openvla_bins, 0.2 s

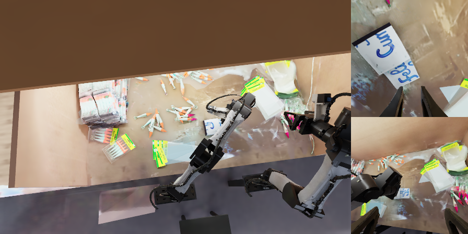R 449 -11 864, -29 -48 83, 95 -4 31, 93. L 250 2 1187, -11 10 99, 32 -94 12, 26. Camera 1239, 0 -28 -96

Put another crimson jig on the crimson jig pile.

128 128 128 128 128 128 255 93 126 134 118 111 113 71
